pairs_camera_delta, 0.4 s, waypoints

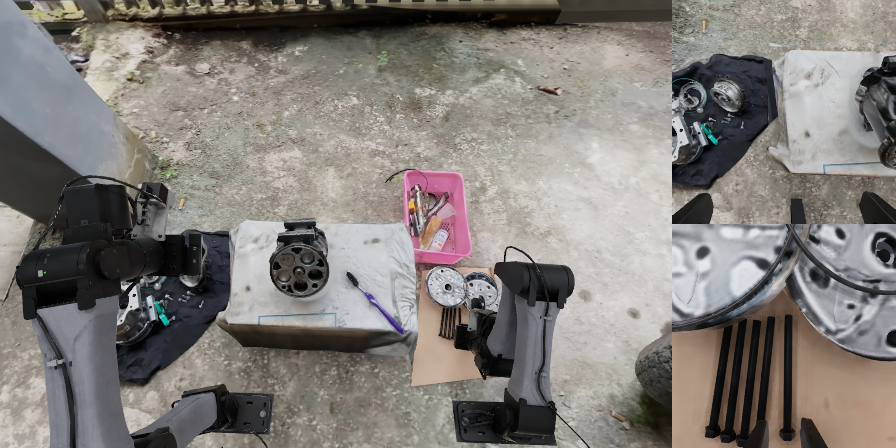R 389 320 1005, 6 0 100, 99 12 -6, 21. L -291 48 607, 2 -2 100, 100 1 -2, 92. Camera 1106, -2 -45 -89

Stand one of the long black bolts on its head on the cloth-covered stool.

R: position x=+2 y=-5 z=+5 rotation rx=+1.5 ry=+0.9 rz=+0.6 grip=-1
